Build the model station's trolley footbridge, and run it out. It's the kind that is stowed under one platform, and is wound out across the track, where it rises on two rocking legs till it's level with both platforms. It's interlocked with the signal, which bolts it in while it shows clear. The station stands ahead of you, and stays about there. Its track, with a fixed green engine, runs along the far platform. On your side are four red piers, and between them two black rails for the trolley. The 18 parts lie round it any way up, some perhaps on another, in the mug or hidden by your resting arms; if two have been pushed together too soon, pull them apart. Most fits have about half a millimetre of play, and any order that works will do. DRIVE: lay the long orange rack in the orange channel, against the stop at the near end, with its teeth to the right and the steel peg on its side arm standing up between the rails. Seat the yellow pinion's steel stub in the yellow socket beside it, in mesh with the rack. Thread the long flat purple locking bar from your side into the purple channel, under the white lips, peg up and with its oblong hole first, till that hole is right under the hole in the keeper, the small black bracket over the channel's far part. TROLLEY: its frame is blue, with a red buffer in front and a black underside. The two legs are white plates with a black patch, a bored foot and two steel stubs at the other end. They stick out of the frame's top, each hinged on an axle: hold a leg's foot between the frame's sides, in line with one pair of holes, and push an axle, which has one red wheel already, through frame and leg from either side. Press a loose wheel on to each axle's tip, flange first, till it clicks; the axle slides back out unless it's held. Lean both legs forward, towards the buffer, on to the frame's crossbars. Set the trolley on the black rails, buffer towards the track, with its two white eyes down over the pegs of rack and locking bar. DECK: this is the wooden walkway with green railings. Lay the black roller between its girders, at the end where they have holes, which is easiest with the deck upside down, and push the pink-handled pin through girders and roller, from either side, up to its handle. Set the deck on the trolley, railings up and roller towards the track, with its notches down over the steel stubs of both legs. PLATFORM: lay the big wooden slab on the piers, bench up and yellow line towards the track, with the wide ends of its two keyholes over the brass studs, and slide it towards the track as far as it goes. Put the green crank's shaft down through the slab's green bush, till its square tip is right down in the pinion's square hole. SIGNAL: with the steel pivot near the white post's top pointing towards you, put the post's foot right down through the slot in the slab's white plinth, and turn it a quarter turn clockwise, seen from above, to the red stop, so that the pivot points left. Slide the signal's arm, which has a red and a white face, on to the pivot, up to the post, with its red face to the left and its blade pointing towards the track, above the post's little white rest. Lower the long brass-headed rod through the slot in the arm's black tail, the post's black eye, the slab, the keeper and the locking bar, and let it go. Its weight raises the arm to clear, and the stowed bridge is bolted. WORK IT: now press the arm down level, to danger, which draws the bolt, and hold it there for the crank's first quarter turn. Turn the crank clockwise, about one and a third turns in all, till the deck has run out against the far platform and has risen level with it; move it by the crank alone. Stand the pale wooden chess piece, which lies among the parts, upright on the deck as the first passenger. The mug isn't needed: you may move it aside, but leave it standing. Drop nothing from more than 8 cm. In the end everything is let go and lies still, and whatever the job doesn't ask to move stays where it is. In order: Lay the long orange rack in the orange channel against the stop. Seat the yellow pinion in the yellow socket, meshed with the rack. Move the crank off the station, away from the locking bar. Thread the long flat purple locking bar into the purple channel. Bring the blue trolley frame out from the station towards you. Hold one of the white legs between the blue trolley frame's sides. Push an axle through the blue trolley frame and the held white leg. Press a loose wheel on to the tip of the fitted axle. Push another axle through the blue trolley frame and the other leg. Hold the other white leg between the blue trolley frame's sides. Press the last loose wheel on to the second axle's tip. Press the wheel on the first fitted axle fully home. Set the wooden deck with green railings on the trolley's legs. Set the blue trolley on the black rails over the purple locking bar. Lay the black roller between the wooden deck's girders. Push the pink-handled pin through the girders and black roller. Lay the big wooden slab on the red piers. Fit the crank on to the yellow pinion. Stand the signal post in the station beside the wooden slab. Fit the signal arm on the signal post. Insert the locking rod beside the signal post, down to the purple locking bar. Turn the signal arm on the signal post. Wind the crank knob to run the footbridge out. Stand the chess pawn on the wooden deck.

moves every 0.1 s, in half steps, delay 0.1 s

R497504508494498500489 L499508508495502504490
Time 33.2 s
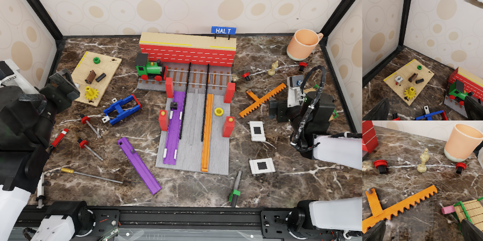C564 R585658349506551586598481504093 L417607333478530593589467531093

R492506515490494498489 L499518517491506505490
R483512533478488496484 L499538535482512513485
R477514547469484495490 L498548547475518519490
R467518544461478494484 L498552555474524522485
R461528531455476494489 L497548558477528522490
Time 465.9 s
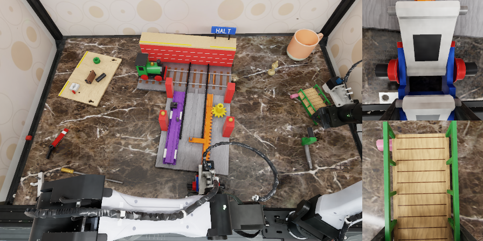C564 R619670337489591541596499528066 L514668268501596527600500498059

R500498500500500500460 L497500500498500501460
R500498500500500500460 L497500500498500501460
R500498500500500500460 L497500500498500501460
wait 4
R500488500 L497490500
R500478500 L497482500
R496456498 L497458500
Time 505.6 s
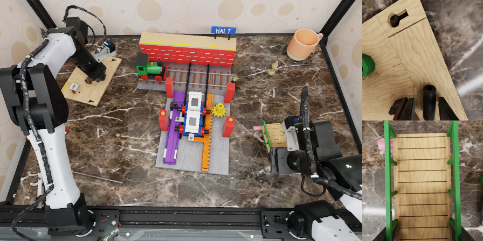C564 R571659298497592539600501505066 L417670384500598521575514436030

R502492509 L501504502
R501494507
R502494506
R501496507
R502496506
R502496506
R502496506
R502496506
R501496507
R501496507
R500496506
R501494507
R502494506
R502496506
R502496506
R502496506
R502496506
R501496504 L502500499500500500470
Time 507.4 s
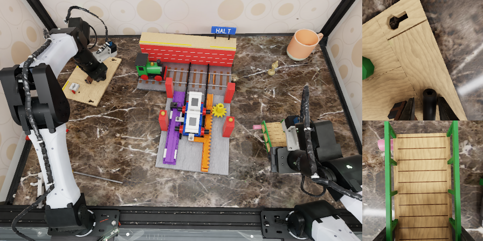C564 R571659298497592540600502505066 L417670385499598521575515436030

R500496506 L502500499500500500470
R500496506 L502500499500500497485
R502496506 L502500499500500497485
R502496506 L502500499500500497485
R502496506
R502496506
R502496506
R501496504
R500496506
R501496504
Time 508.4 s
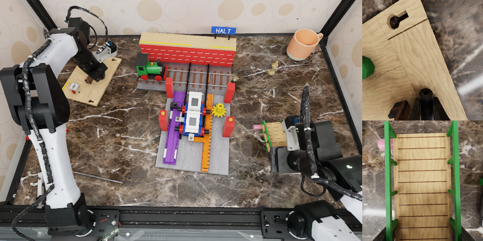C564 R571659298497592540600502505066 L417670385499598521575515436015

R502496506
R502496506
R502496506
R502496506
R501496504
R500496506
R500496506
R502496506
R502496506
R502496506
R502496506
R502496506
R502496506
R501496504
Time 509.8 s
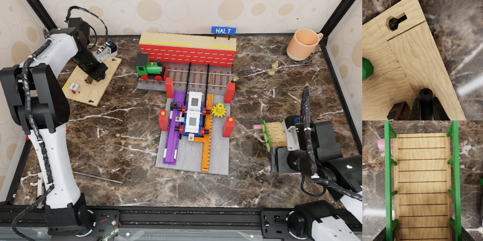C564 R571659298497592540600502505066 L417670385499598521575515436015

R500496506
R500496506
R502496506
R502496506
R502496506
R502496506 L502490499
R502496506 L502480499
R500496506 L502458499
R500496506 L500436500
R501496504 L516412497503502500490
R502496506 L532400494504504502490
R502496506 L563392472503508500490
R502496506 L591378458504514499490
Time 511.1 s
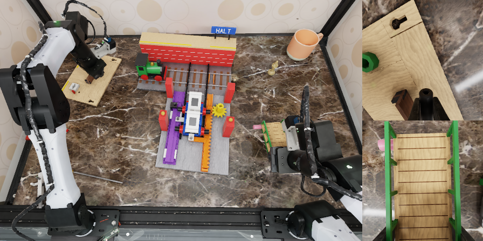C564 R571659298497592540600502505066 L420663382500599517575511435015

R502496506 L603368445507516499490
R502496506 L602372435506516498490
R501496504 L593388424503514497490
R501496504 L588400418500512497490
R501496504 L581424422499512498490
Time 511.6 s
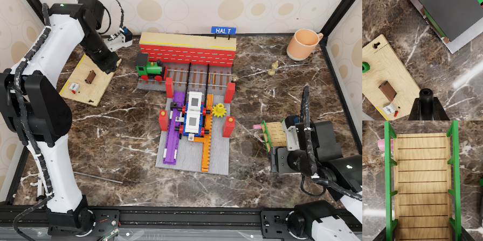C564 R571659299496592540600502505066 L441643370504598518566511426015

R501496504 L576438432499512498490
R501496504 L571450441502510499490
R501496504 L570464447502510499490
R502496506 L572470448502512499490
R501496504 L576470453503512497490
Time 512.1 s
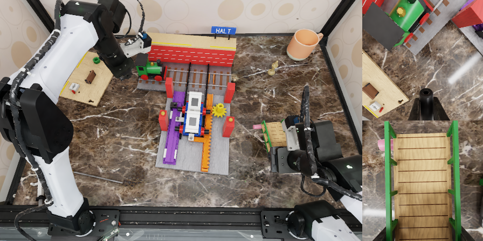C564 R571659299496592540600502505066 L457638358506599514559508420015

R501496504 L552470468506508498490
R501496504 L552472465506508498490
R502496506 L552472460506510498490
R502496506 L566472454506512495490
R501496504 L555470466507510496490
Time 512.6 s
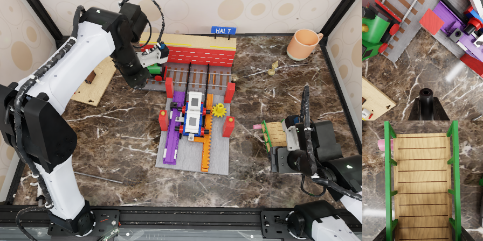C564 R571659299497592540600502505066 L468638349507599511552506415015

R501496504 L554470464509510495490
R501496504 L552472460509510495490
R501496504 L560474448506512495490
R501496504 L552470463509510495490
R501496504 L551470461508510493490
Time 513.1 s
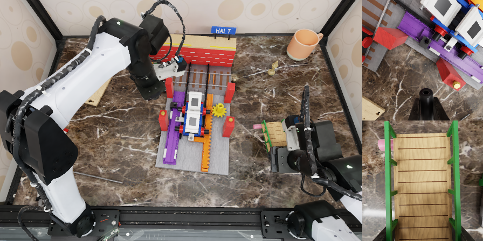C564 R571659299497592540600501505066 L480638338508599509544504410015

R501496504 L547474457506510495490
R501496504 L554476443506512495490
R501496504 L546474455506510495490
R503498503 L543474452508510493490
R501498502 L540474449508510493490
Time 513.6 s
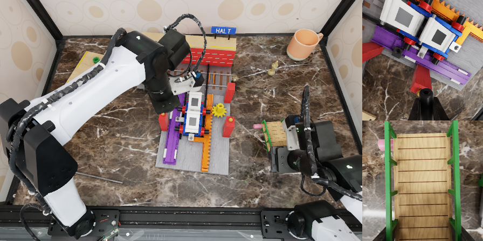C564 R571659299497591541600501505066 L489639328509599507536503407015

L544478435506512495490
L539474453506510495490
L537476452508510493490
L534480447505510493490
L536482432505514493490
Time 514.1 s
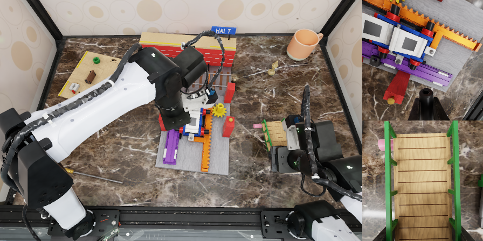C564 R571659299497591541600501505066 L495640316509600504529501404015

L532476448505512493490
L537486452505512493490
L539498453505510493490
L542508448505510493490
L550520448505512493490
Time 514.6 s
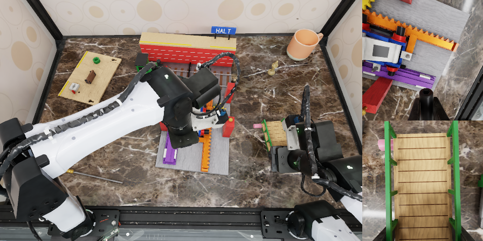C564 R571658299497591541600501505066 L501643303508600501519500402015

L555526457506512492490
L559534467506510492490
L545526482506506492490
L545536479505506493490
L544546475503506495490
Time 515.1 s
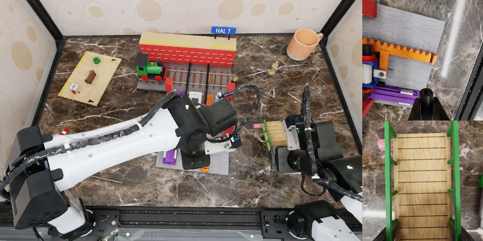C564 R571658299497591541600501505066 L508650294510599501512500401015

L552558463502510496490
L545544472502508496490
L540540476502506496490
L537534481503504495490
L534536478503506495490
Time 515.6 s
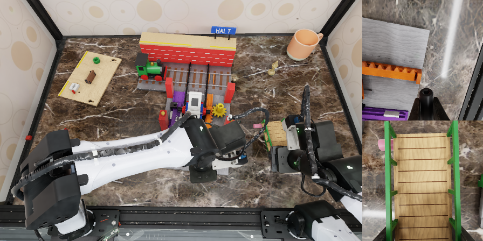C564 R571658299497591541600501505066 L513660287510600500507499400015

L531536478503506497490
L525522489503504497490
L521518497503502495490
L517518501
L516520500
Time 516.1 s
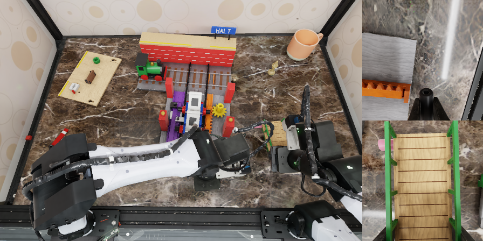C564 R571658299497591541600501505066 L515666284510600499504499400015

L518518500
L518516500
L516518500
L514518501
L514514501
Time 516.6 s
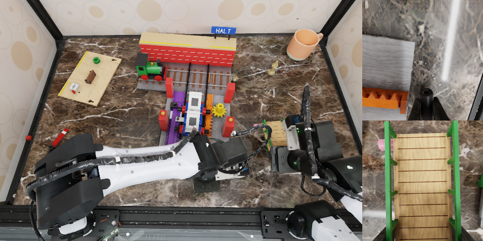C564 R571658299497591541600501505066 L515669284511599500504499400015

L514508501
L514502501
L514500501
L511500501
L511500501
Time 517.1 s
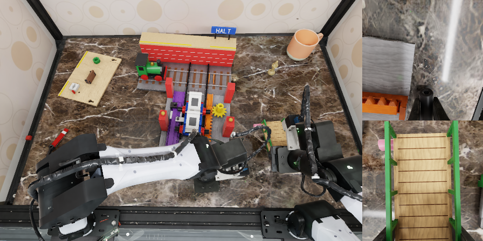C564 R571658299497591541600501505066 L516670284511599500504499400015

L511500501
L511500501
L511500501
L511500501
L511500501
L510498502
L510494505
L510492505
L510492505
L510494505
L510492505
L510492505
L510492505
L508492503
L507494505
L507494505
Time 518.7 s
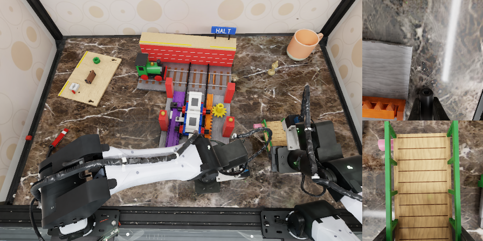C564 R571658299497591541600501505066 L516671283511599500504499400015

L505496503
L505496503
L505496503
L504496505
L504500505
L505504506
L504508505
L504512505
L503514503
L500516503
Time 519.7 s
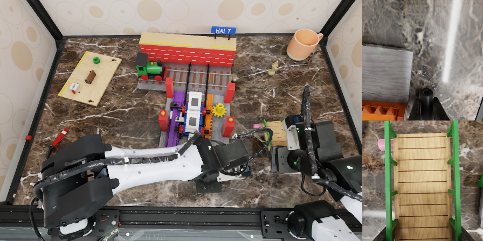C564 R571658299497591541600501505066 L518672283512599500504499400015

L497514503
L496510501
L493508501
L492508499
L492510499
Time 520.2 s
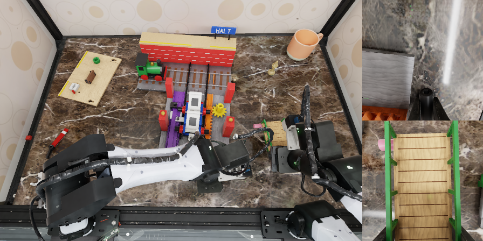C564 R571658299497591541600501505066 L519672284513599500504500400015

L492508499
L490508501
L490508501
L490508501
L490508501
L490510501
L492508499
L500500500500500500490
hold
hold
hold
L500500500500500500514
L500500500500500500509
L500500500500500500507
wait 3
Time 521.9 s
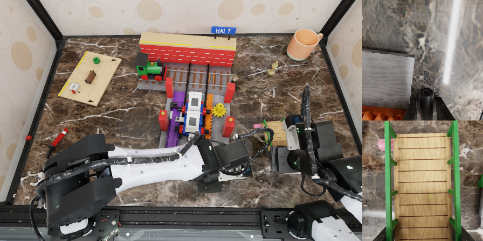C564 R571658299497591541600501505066 L519672284513599500504500400024

hold
L500492500
L500482500
L500462500
L500442500
L496432501498498489500
L489428499496496480500
L475434495491492465500
L468446493487490458500
